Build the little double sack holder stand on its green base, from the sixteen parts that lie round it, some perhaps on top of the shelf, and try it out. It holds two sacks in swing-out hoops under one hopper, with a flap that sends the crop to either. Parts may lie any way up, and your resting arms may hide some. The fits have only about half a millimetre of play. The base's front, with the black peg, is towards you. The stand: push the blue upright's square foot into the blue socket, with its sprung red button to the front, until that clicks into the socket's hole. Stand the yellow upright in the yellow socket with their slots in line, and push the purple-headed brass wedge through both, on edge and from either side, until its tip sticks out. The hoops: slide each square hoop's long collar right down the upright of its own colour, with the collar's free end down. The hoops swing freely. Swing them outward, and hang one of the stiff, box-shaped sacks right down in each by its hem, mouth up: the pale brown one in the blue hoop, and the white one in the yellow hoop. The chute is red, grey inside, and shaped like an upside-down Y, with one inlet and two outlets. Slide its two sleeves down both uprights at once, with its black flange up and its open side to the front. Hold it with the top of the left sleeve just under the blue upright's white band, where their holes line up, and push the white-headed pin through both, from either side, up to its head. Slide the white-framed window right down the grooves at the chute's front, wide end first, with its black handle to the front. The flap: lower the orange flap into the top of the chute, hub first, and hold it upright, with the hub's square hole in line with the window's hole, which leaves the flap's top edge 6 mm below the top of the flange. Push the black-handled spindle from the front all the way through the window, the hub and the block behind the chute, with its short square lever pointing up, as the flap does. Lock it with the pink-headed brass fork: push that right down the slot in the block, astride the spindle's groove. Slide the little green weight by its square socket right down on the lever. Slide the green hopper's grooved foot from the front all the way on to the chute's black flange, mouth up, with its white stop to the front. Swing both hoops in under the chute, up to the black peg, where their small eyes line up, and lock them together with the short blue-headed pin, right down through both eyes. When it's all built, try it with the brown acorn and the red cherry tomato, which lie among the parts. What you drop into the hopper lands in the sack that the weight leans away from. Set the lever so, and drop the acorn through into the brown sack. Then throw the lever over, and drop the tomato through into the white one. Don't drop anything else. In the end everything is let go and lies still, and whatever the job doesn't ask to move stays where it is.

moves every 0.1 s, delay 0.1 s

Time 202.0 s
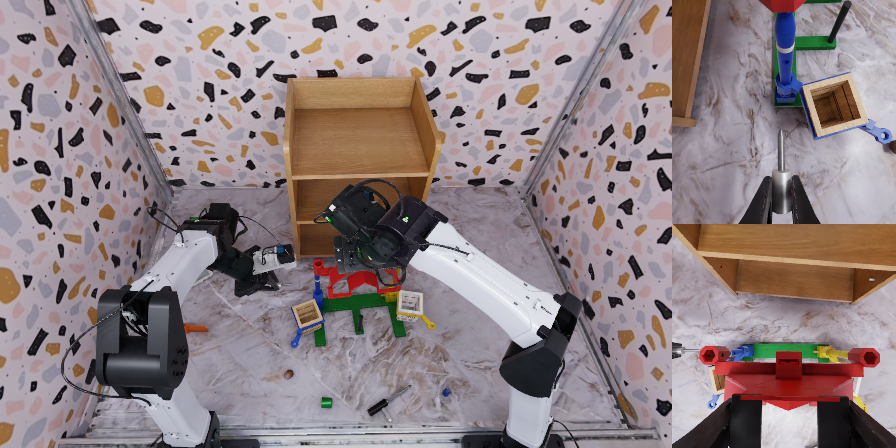C551 R516661358494587549599500511076 L470695361558581510514502401012

R499498500 L506498497499501497490
L504499498
L503500498
hold
hold
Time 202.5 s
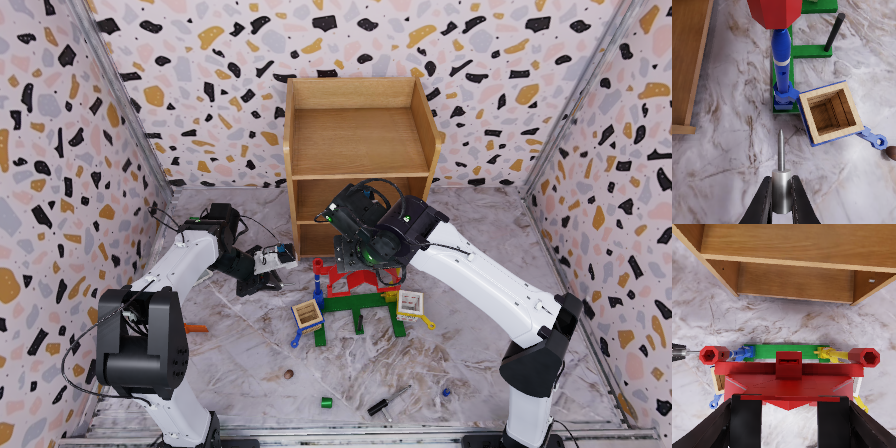C551 R516660358494587550599501511076 L471694361560579509513502401012

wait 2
R499502501500500501490
R498502502
R498503502501500501490
R497505502502500502490
R499507501501500501490
R501507500
R500503500
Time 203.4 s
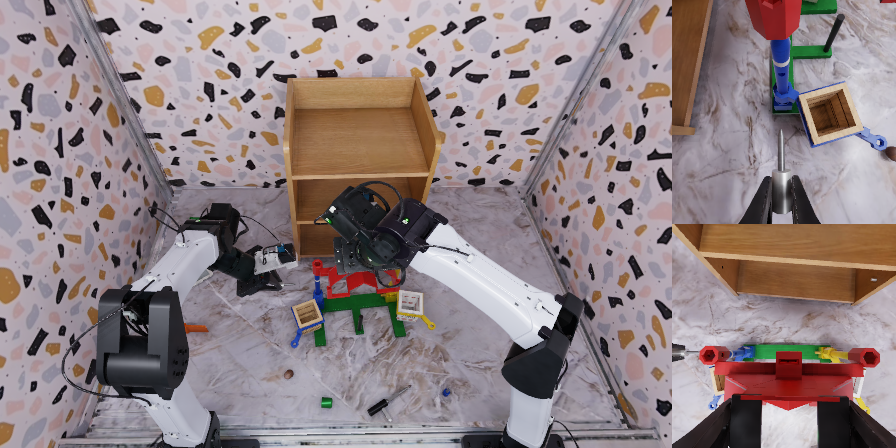C551 R515661358493587550599501511076 L471694361560579509513502401012

hold
hold
hold
hold
hold
